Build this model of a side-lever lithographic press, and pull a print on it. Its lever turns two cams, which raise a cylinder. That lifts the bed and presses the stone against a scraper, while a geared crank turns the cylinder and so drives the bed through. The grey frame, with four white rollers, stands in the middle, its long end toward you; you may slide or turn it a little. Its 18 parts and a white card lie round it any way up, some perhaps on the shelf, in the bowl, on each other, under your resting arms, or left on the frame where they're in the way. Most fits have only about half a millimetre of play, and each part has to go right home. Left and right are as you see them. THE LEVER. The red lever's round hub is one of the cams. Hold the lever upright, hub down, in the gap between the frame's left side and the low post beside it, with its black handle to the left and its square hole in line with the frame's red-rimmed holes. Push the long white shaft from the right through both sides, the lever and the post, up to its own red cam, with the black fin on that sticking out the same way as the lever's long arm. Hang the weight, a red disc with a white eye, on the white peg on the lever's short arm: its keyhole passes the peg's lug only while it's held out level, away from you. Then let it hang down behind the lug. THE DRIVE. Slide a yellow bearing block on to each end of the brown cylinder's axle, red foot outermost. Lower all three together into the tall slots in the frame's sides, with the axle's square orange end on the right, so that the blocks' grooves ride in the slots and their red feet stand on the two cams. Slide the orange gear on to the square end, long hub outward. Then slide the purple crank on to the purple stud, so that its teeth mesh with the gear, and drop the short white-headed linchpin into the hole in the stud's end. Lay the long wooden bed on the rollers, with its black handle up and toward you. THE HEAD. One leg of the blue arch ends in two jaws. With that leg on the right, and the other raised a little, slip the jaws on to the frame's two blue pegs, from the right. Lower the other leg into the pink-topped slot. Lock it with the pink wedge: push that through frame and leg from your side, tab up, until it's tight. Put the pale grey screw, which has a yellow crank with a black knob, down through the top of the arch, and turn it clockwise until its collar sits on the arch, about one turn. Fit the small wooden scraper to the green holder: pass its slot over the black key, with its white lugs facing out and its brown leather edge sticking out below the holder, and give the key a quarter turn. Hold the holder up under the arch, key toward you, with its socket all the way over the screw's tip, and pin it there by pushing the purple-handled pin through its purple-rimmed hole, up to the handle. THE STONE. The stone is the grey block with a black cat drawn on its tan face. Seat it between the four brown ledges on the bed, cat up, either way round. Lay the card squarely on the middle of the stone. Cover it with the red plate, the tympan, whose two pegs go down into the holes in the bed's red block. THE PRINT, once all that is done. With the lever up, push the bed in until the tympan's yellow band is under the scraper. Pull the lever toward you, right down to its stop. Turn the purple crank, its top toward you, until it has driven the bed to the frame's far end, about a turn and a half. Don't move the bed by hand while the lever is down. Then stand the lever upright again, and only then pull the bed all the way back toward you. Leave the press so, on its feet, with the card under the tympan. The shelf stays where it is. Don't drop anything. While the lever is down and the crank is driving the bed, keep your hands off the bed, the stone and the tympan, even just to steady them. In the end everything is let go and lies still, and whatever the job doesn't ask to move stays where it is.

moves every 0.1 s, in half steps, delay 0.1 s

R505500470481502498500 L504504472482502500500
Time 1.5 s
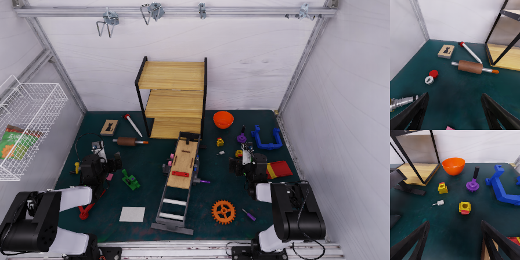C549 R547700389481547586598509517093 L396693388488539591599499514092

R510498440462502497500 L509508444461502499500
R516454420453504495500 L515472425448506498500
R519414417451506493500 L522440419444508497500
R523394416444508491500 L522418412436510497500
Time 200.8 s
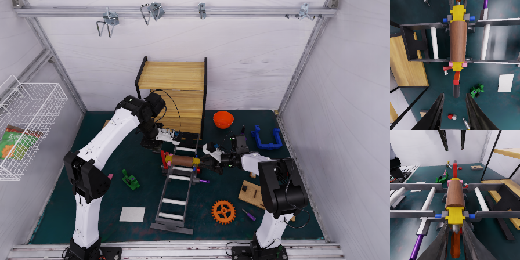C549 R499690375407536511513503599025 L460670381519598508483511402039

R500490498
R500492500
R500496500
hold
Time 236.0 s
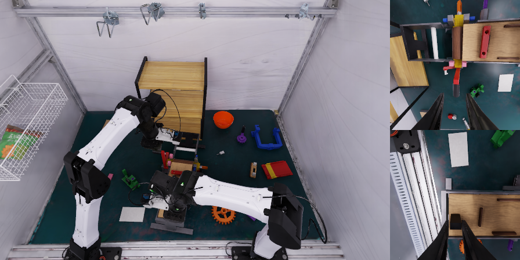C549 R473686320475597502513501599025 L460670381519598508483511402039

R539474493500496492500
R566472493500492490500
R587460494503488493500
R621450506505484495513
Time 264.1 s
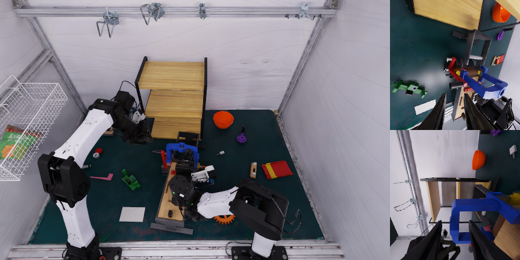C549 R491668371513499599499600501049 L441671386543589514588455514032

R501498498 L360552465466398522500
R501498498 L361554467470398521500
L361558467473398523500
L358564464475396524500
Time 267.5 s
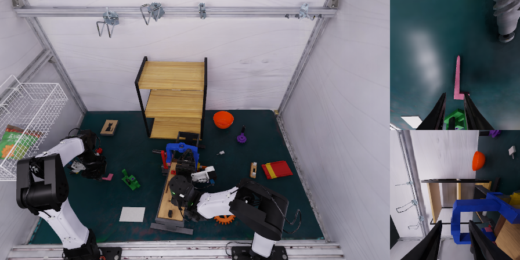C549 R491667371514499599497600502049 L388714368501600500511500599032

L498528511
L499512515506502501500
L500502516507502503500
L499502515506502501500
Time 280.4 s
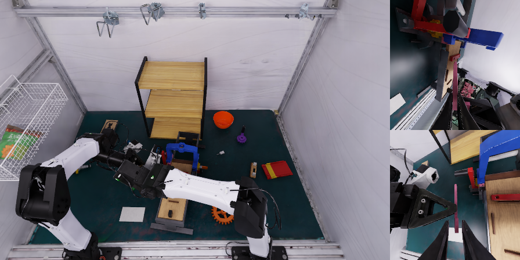C549 R451671352474572564591540491024 L449676359591541490542410512009

R502502500500500500476
R502502500500500500492
R500502500500498500494
R500500500500498500494
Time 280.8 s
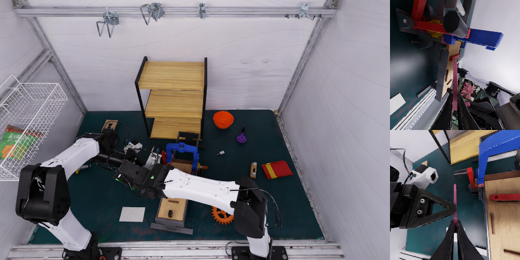C549 R451671352474573564591540491007 L449676359591541490542410512009

R500502500500498500494
hold
hold
hold
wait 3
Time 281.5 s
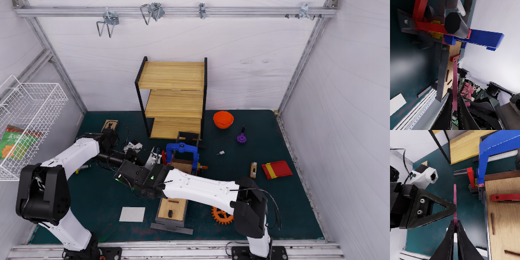C549 R451671353474572564591540491007 L449676359591541490542410512009

hold
hold
L501498498500500498514
L501498498500500500513
L501498498500500500511
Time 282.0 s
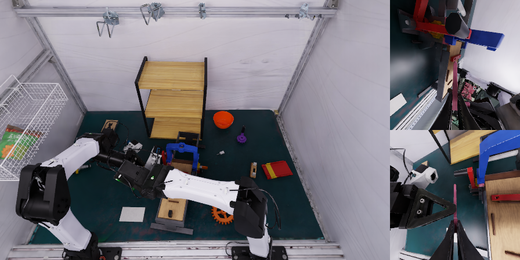C549 R451672352474573564592539492007 L449677359590541490542410512020

R500494498
R500492500
R500492500
R500492500
R500492500
R500492500
R500492500
R500492500
R500494500
R500494500
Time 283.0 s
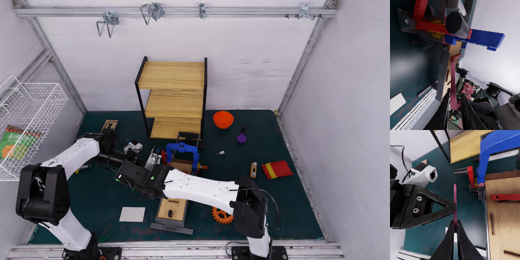C549 R451672352474573564592539492007 L449676359590541490542410512021

R500496500
R500496502
R500496500
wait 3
L478490493498502499500
L454478486496504499500
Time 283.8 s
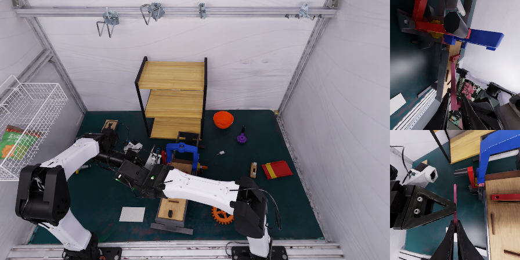C549 R451672352474573564591540492007 L449676358590541489542410511021

R507500503501502498494 L444472497498502500500
R513502503501504496494 L443476510500500500500
R531516493505508478494 L457516529499502504500
R547530483509512461494 L466552547499502506500
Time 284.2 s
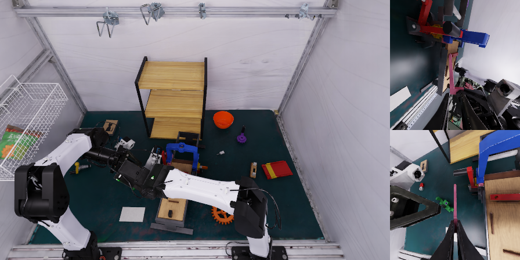C549 R452672352476573564592538491007 L441671360591540492541409510021

R558544478513514443494 L469584561498500509500
R557562470515512433494 L465600568498500511500
R545576475512510438494 L467590559498500511500
R539576481509508444494 L470574548498500509500
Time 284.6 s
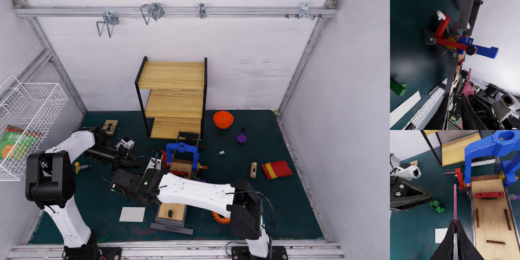C549 R458675347494573568598518488007 L438684369591541491542410514021

R530562495508506463494 L480548527499500506500
R517550504507504478494 L485528516501500506500
R517550510506502484494 L488518509
R519562512504502483494 L487516507
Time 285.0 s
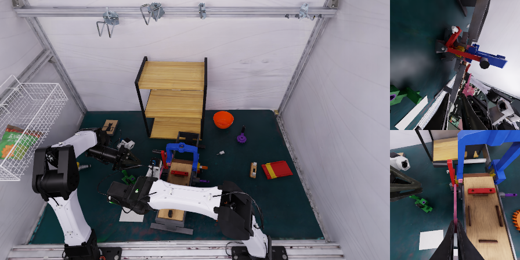C549 R460680346502573569599509487007 L437688372590542492543411513021

R521558518504502483494 L489516505
R518548523503500485494 L489514505497502505500
R519540528503502487494 L491514504
R522536534503502485494 L492510502
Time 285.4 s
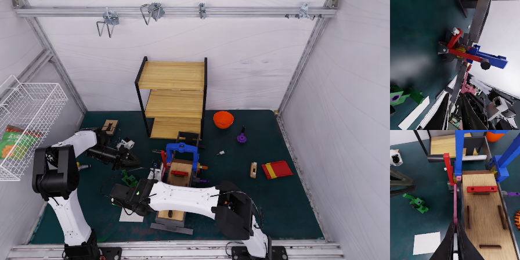C549 R461684347504573569599508486007 L435689373590543492544411512021

R518530524503500485494 L497506497
R514530515503498485494 L499500496
R512530507503498485494
R514530505503498485494
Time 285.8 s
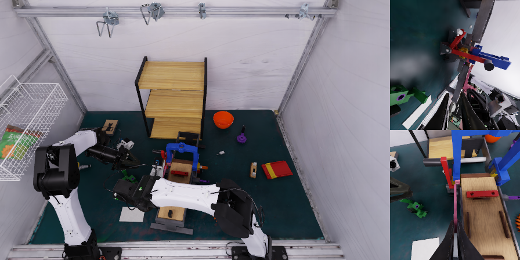C549 R462684350504572569599508485007 L435690372589544491545412513021

R514528505503498485494
R514530505503498485494
R512524505501498487494
R507518504502500489494
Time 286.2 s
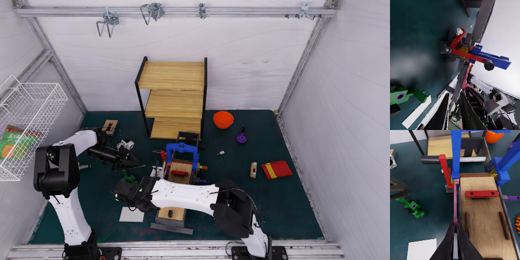C549 R463686350506572569599505486007 L435690372589544490545412514021

R505514505501500494494
R503510503
R502504501
hold
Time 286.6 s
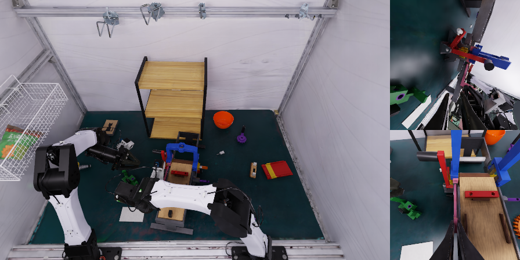C549 R464688350508571570599502486007 L435690372589544490545412514021

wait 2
R500498502
R501496504
R501496504
R500496502
R498496500
R498496499
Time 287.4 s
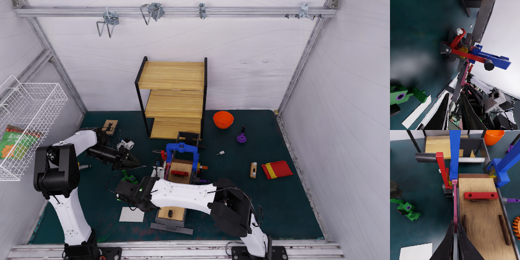C549 R464688351509571570599502486007 L435690372589544490545412514021

R498496499
R498496499
R498496499
R498496499
R498496499
R498496499
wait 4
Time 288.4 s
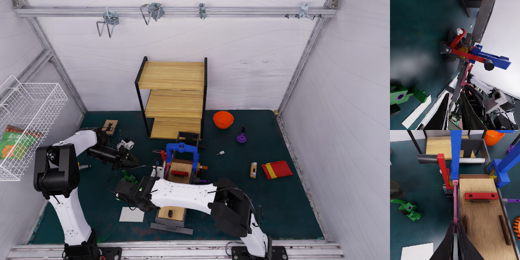C549 R464687351508571570599502486007 L435690372589544490545412514021

hold
R499500506
R499500515
R502502518
R507504523501500498494
R504506516
R502506510
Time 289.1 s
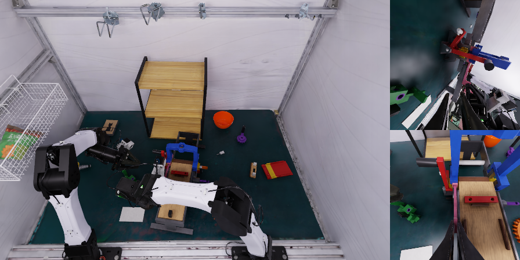C549 R464687353509571570599501486007 L435690372589544490545412514021

R501506506
R501506506
R501506506
R501506506
R501506506
R501506506
